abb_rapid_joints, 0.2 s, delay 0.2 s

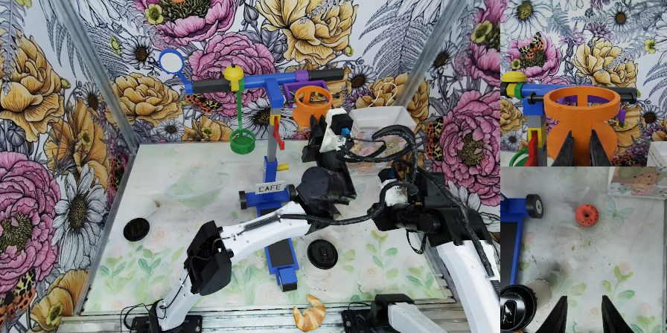R joints -1 55 66 -67 -5 -8, 234 -292 237, 57 9 -82, 15 -99 0, 34. L joints -66 124 119 54 -68 45, 346 -98 476, 95 14 29, 13 -99 3, 16. Camera -109 72 860, 64 -2 -77, -3 -100 0
T_ROB_R: MoveAbsJ [-0.9,54.6,65.9,-67.0,-5.2,-7.7], vmax, fine, tool0;
T_ROB_R: g_MoveTo 33.8;
T_ROB_L: MoveAbsJ [-66.4,123.9,119.4,54.2,-67.7,45.3], vmax, fine, tool0;
T_ROB_L: g_MoveTo 15.7;

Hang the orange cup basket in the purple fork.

T_ROB_R: g_MoveTo 33.7;
T_ROB_L: MoveAbsJ [-63.5,127.5,124.2,46.1,-66.0,39.4], vmax, fine, tool0;
T_ROB_L: g_MoveTo 0.0;
